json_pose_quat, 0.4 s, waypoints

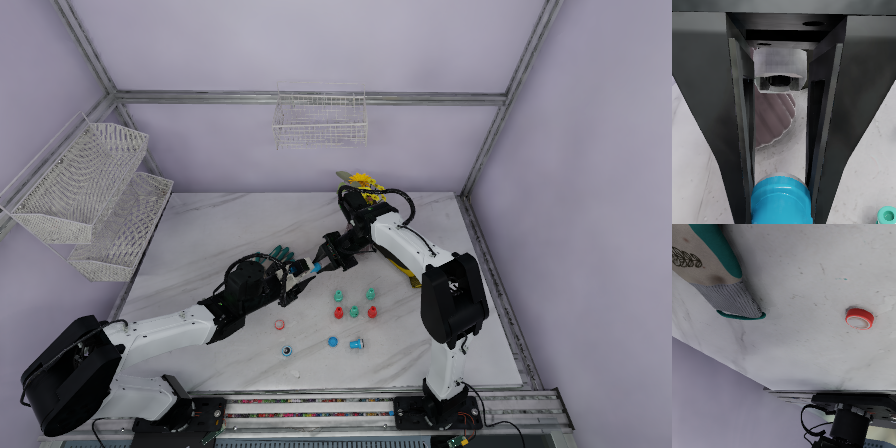R 308 -19 166, -12 70 -71, -77 -52 -37, 24. L 288 12 171, 61 -72 -32, -78 -50 -36, 39. Camera -128 -52 866, 64 -1 -77, -1 -100 1
{"right": {"position": [0.308, -0.019, 0.166], "rotation": [0.317, -0.844, 0.376, 0.215], "gripper": 0.024}, "left": {"position": [0.288, 0.012, 0.171], "rotation": [0.137, 0.655, -0.479, 0.568], "gripper": 0.039}}

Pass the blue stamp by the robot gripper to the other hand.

{"right": {"position": [0.308, -0.020, 0.163], "rotation": [0.316, -0.844, 0.377, 0.215], "gripper": 0.000}, "left": {"position": [0.292, 0.006, 0.177], "rotation": [0.139, 0.650, -0.478, 0.574], "gripper": 0.035}}
